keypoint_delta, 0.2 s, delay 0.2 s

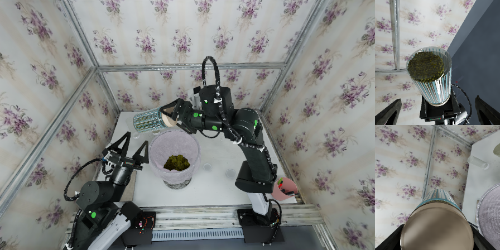R -56 376 356, -84 33 43, 44 88 18, 75. L -172 434 295, 34 -39 86, -36 -90 -26, 92. Camera 878, 0 77 64, 100 0 0

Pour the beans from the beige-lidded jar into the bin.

R502505497507495503483469502 L500500500498496499502504501
